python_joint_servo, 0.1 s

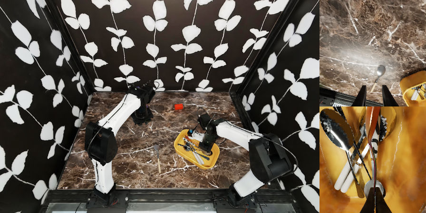R joints 21 94 56 -51 -1 -36, 254 -200 48, 0 2 -100, 84 -54 -1, 2. L joints -26 110 104 -82 -1 -53, 336 146 172, 3 -1 -100, 45 -89 3, 25. Camera -117 60 877, 63 0 -77, 0 -100 1
right.servo_j([0.375, 1.636, 0.982, -0.892, -0.016, -0.624])
right.gripper.move(0.002)
left.servo_j([-0.451, 1.917, 1.823, -1.434, -0.019, -0.922])
left.gripper.move(0.025)

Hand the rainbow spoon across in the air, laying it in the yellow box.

right.servo_j([0.379, 1.639, 0.959, -0.890, 0.003, -0.611])
right.gripper.move(0.000)
left.servo_j([-0.453, 1.916, 1.822, -1.437, -0.020, -0.934])
left.gripper.move(0.026)
